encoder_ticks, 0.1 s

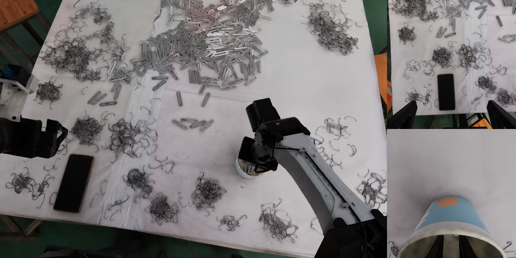R joints 20 113 83 -60 0 32, 346 -154 50, 1 1 -100, -21 -98 -1, 21. L joints 12 78 95 -81 6 13, 285 324 290, 45 0 -89, -4 -100 -2, 89. Camera 151 2 761, 35 4 -93, 14 -99 1
2276,3335,2995,1370,2048,2409,21,2182,2931,3127,1126,2111,2196,89

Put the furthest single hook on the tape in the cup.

2269,3181,2957,1368,2050,2402,45,2113,3007,3073,1245,2116,2268,82
